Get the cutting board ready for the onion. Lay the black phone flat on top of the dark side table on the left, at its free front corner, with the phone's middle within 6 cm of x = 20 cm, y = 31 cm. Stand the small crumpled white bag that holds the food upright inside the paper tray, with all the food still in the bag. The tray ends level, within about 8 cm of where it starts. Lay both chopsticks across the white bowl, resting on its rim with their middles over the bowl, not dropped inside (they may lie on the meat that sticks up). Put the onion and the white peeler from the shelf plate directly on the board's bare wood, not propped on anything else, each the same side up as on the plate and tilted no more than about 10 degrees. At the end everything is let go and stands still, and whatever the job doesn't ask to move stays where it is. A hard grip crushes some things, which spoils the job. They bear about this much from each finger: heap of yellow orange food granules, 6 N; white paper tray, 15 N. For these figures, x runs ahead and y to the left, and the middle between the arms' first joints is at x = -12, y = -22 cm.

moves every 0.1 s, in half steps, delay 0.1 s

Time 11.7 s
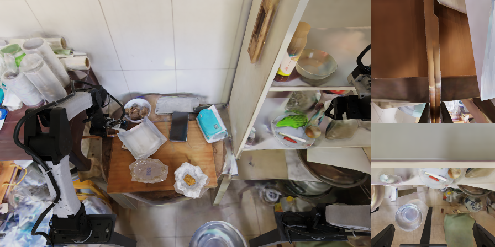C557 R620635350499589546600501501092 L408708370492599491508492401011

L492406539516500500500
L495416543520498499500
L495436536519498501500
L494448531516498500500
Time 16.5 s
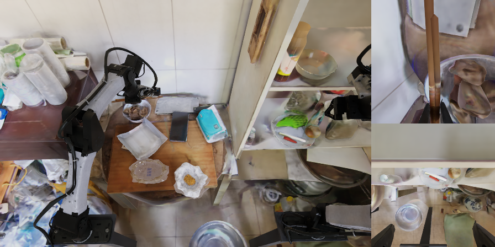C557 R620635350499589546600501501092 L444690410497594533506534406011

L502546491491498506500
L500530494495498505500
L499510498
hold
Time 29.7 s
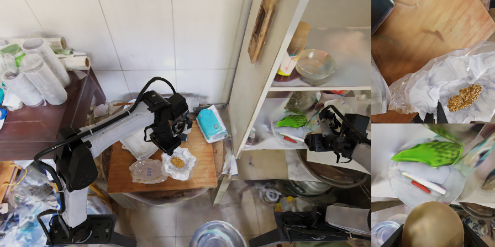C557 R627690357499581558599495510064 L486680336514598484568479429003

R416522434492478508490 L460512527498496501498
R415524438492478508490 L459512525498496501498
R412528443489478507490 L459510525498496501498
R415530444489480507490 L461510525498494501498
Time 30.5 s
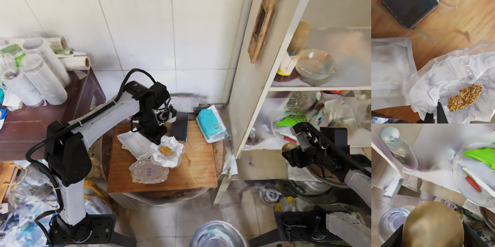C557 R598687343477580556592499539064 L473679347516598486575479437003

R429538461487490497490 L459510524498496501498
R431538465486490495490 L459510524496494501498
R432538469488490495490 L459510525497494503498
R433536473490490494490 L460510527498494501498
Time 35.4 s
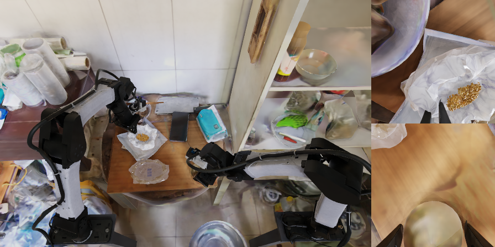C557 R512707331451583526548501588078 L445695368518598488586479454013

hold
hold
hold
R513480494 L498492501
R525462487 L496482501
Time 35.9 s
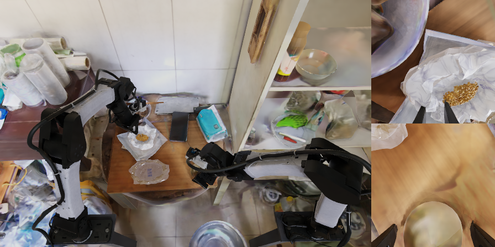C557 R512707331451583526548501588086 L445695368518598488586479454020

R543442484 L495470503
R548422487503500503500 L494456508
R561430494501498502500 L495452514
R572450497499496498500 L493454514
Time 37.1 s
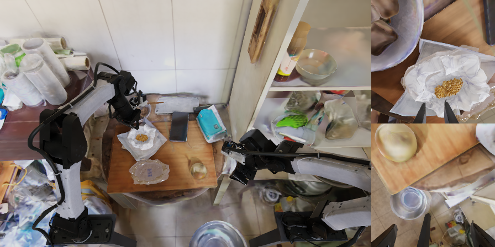C557 R549695330463590521547499588086 L448689370519598492588479457020

R579488500497486497500 L535456507522482504500
R578488504498486499500 L533460506522480506500
R576492506499486498500 L531462506522480506500
R574494505499484498500 L531464506522480506500
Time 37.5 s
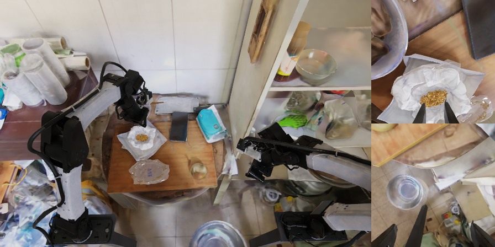C557 R563694332467593518546499589086 L456687372520598501590482460020

R574496505501484498500 L529466507522480506500
R575496509501484498500 L529466507522478506500
R573496509503484497500 L529468509522478506500
R573498511503482497500 L529468509522478506540
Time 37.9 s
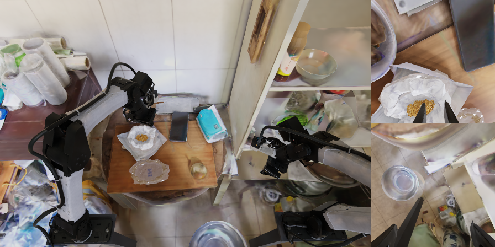C557 R578694334471594517544498590086 L463687373518598510593487465020

R572498514504482499500 L529470509524478504540
R572498514504482499500 L527472509524480504540
R569500519503482497500 L527474509522480504533
R569500525503482497500 L528472511522480504521
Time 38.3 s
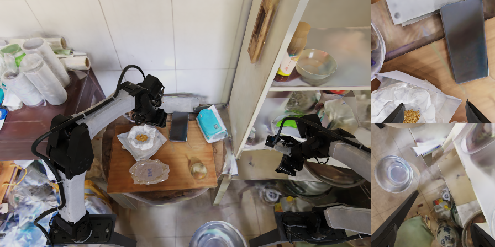C557 R592695337475595516542496591086 L470687374516597519595490471078

R567496534506484498500 L528476511522480504506
R566494544508484498460 L528482511522480506500
R565496549506484498460 L526488512522478506500
R563498549506486498469 L526494512520478507500
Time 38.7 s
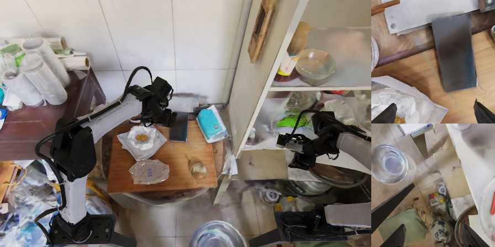C557 R605698341478596514538495592056 L477686375515595528597492476091

R563500556506486498487 L524502512517478508500
R562502560505488497494 L524510512517480508500
R561504564505490497500 L527510517519480507500
R559506565505492497500 L528500519520480505500
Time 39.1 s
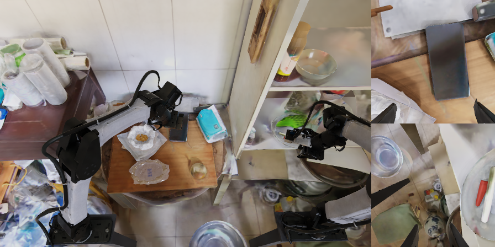C557 R616700348479597513534495594034 L483688375511593535598495482091

R554504562505492497500 L526496520518482506500
R546504556503494497500 L525492522519482503500
R540502549503496497500 L521486523519484503500
R533500539 L515484519518486504500
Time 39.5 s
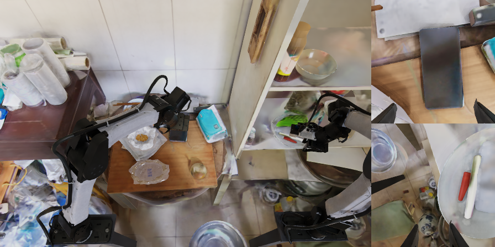C557 R623703357480597512531494595034 L488691376507591540599498487091

R527498532503498497500 L511482520515488502500
R524496529 L509482518515490502500
R521496525 L509482518513492503500
R521496523 L509482516513492503500
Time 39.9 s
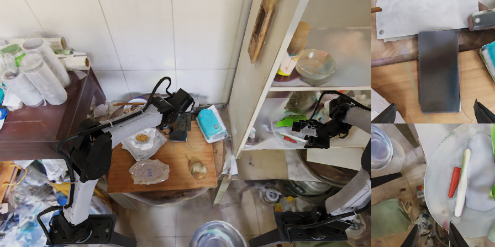C557 R627704361482597513530493595034 L489692377506590543599499490091

R520498521 L510484516513492501500
R519498524502500499500 L508484514511492501500
R518498522 L508482514511492501500
R515496517 L506482515511494501500
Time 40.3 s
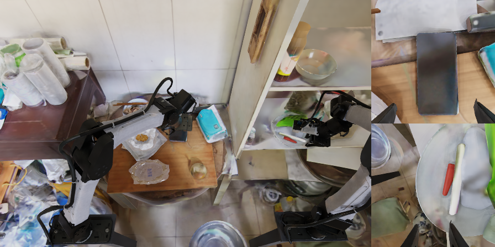C557 R629705363482598513529493595034 L490692377505590544600499491091

R511494511 L505482511511494503500
R511492510 L503482512511494503500
R509492510 L503482512509494502500
R509492510 L501482512509494502500
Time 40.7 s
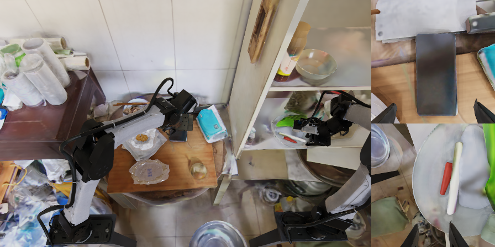C557 R630705364483598513529493595034 L491692377505589544600499492091

R506494509 L501482512509496502500
R503498503 L500486508507496502500
L502490506505498503500
L501494504
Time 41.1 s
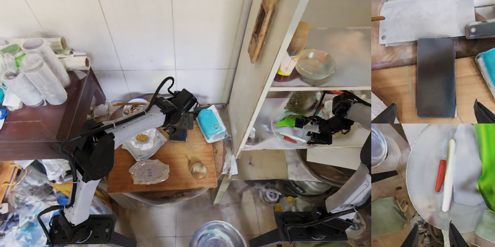C557 R631704365483598514530492595034 L491690379504588547600499493091

hold
L497504497
L498504499
hold
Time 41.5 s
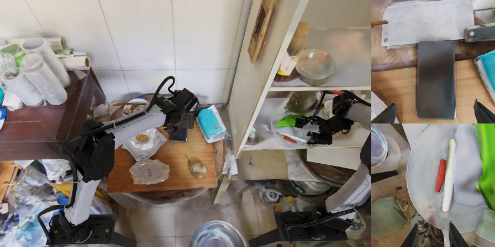C557 R631704365483598514530492595034 L491690379503587548600500494091

hold
R495518520492500500500 L501528512
R495534535485500500500 L504552524
R493540537487502499500 L505556528
R492540525489502497500 L502554522
R493532520491502496500 L500538523
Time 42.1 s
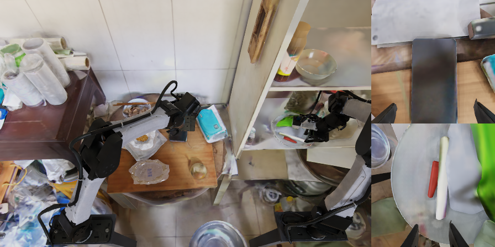C557 R631709370481598508530498595034 L493698380502588547600501494091

R496528518493502496500 L497528521
R496528509493502496500 L493530514
R497524503495502495500 L492530510
R497522503497502495500 L491530506
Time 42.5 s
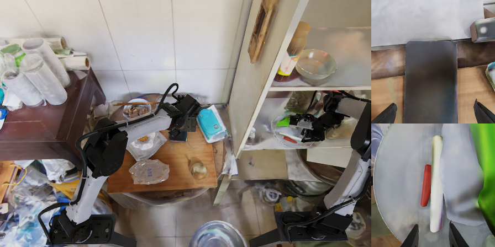C557 R631714372480598505530502595034 L494702383503587549600500494091

R497520503498502494500 L488532503
R497520503498500494500 L486536502
R498520499498500494500 L486536502
R497524497497500495500 L485536500
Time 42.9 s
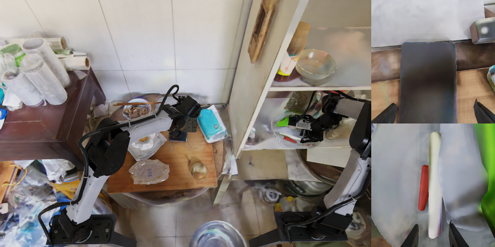C557 R631716373480598505531502595034 L494704384503587549600500494091

R495522495497500495500 L485532500
R494520491495500495500 L485526500
R494514491495500495500 L485524498
R495512491497500495500 L483524498
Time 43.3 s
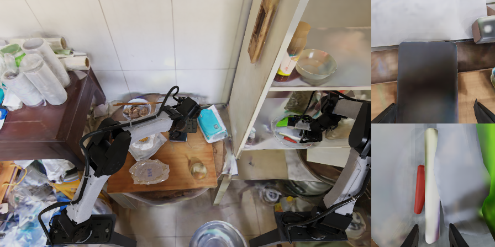C557 R631718374481598505531501595034 L495706384503587550600499494091

R495512491 L483524498
R495512491 L484524496
R494510487495500497500 L484524494494500502500
R497508488 L484522494494498500500
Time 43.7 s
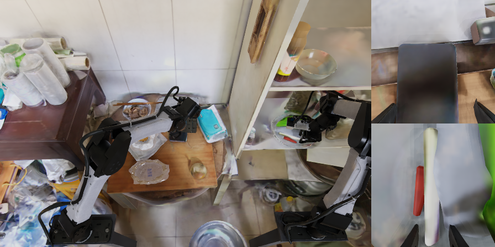C557 R631718374482598505530501595034 L495706385504586551600500493091

R498504494 L484524494492498500500
R499502496 L484524494492498502500
L484522494492498502500
L484522494492498502500
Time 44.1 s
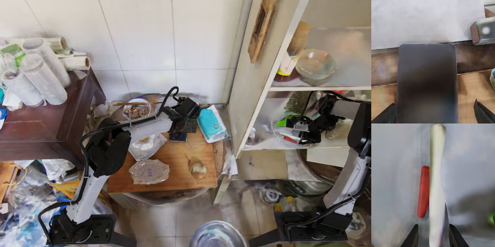C557 R631719372483598503531502595034 L495706385504586551600500492091

L484522494492498502500
L484522494492498502500
R501498504 L482510494492498502500
R502498506 L482498494492498502500
R502498506 L482498494492498502500
R502498506 L482492496494496500500
R502498506 L492480500
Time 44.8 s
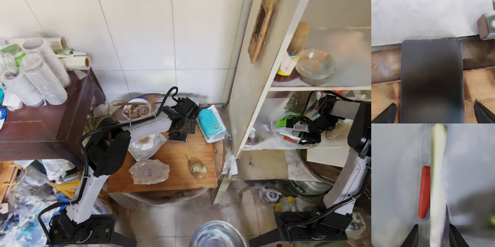C557 R631719372483598503531502595034 L492707384502587549600502493091

R502498506 L504478499
R502498506 L510476497
R502498508 L510482499
R502498508 L510488499
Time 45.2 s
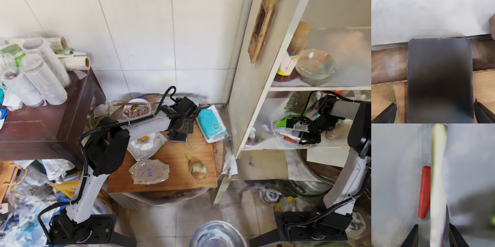C557 R631719372483598503531503595034 L491707384501588548600502494091

R502496508 L510490499
R502496506 L510494499
R501498504 L511498501
L510500499
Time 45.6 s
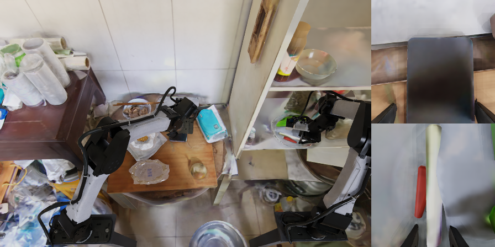C557 R631719373483599504531502595034 L491708384501588548600502494091

L508502498
L507506496
L507506494
L505506495
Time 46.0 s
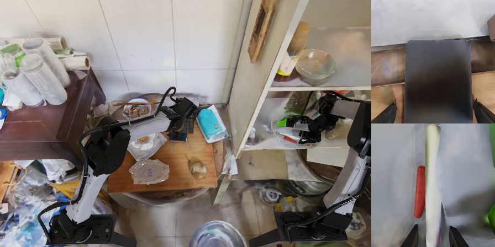C557 R631719373483599504531502595034 L491708385502587549600501494091

L504504493
L504504493
L504504493
L504504493
L504504493
L505504495
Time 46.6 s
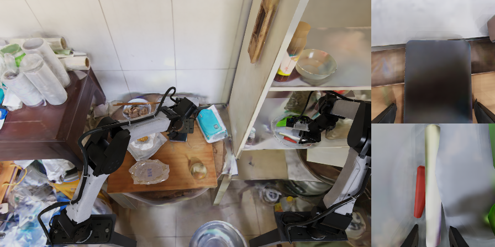C557 R631719373483599504531502595034 L491708385503587549600500494091

L503504495
L501504496
L501504498
L499504498
L499504498
L499504498
L499504498
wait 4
L499502498
L499500498
R500500500500500500475 L499500498498500501471
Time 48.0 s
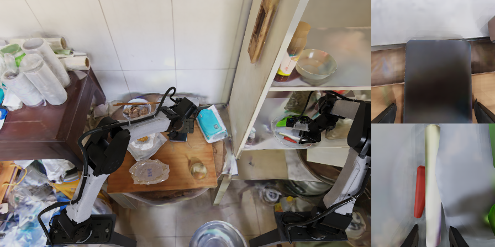C557 R631719373483599504531502595034 L491708385503587549600500495091

R498500501500500500475 L499500498498502501471
R498500501500500500489 L499500498498502501485
R500500500500500500495 L499500498498502501488
R500500500500500500495 L501500498498502501488
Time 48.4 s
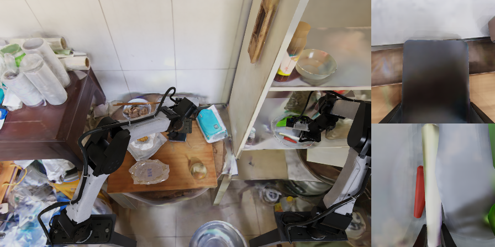C557 R631719373483599504531502595015 L491708385503587549600500495075

R500500500500500500495 L501500498498502501488
R499478498500500500504 L501476498
R499456498 L502454499
R498428492506500500500 L507414502
R499406490516500500500 L513376509505500497490
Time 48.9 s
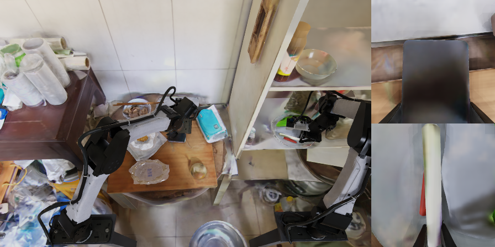C557 R630718372482598500531505595015 L490707383501589545600502494075

R500396485522500498500 L520360520512500493490
R495404474523500500500 L528348536523498486490
R495444472513500501500 L529370538525498485490
R498474476 L523392533524498487490
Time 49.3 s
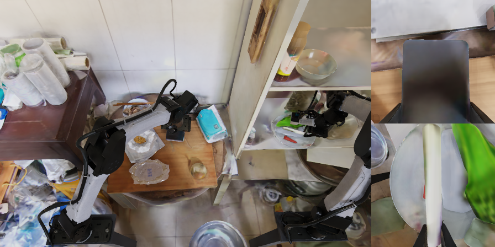C557 R630704372483598511530494595015 L490700380498592539600505493075

R499490480 L520406530524498487490
R499492482 L518414528524498487490
R500492484 L517416526522498488490
R500490484 L517416526522498488490
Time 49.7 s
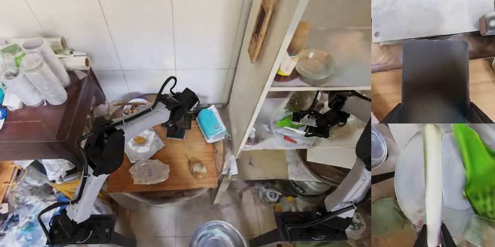C557 R629703371483598512530494595015 L490697381498592539600505493075

R501490487 L517418526522498488490
R500488494 L511428520518498491490
R499494498 L506448513513498494490
L500476508508498498490
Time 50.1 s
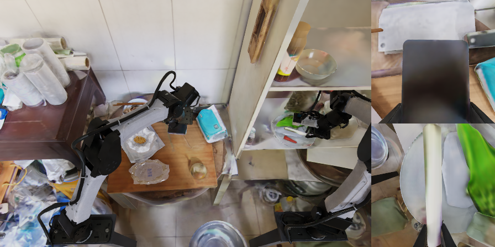C557 R630702369483598512531493595015 L492689384503589546600500494075

L497500503
L496510499
L497512497
L497512497
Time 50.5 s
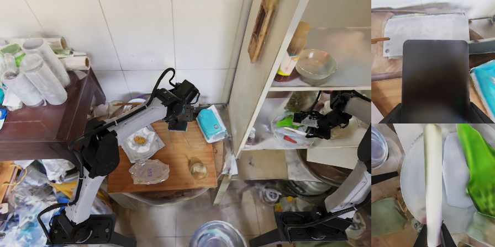C557 R629701369483598512531493595015 L493686385503587549600499494075

L497512497
L497512497
L497512497
L497512497
L497510497
L499506498
L500504500
hold
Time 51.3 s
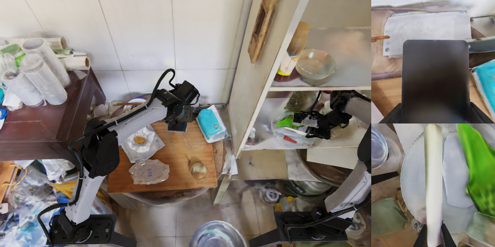C557 R629701369483598512531493595015 L492687384503588548600500494075

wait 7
R483494476 L480488489500494500490
R463490454501502498500 L461472477502486499490
R460482453505504497500 L453464471502482499490
R456470460511504493500 L445438473507478496490
R453472457511506493500 L439424473511476493490
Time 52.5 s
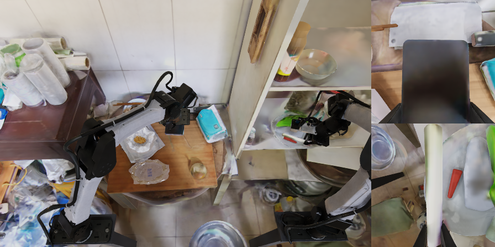C557 R625701360482598511531495595015 L488687381499589546600501499075

R449476448509506494500 L433426468509474495490
R447478450508508492500 L431432465509472495490
R446480452508510492500 L427438468507472496490
R446482454506512492500 L425442466508472498490
